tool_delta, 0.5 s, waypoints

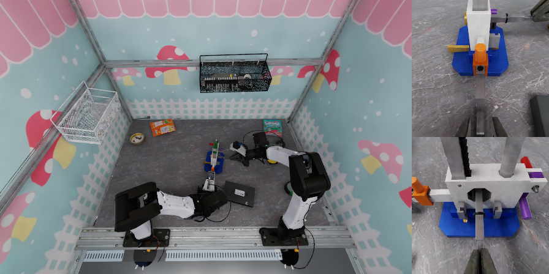R 144 796 495, -82 55 15, 17 -1 99, 5. L 25 815 353, 16 50 85, 98 0 -18, 22. Camera 876, 0 78 63, 100 0 0

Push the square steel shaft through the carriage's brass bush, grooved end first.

R502501503500501499495 L500500500500500500501
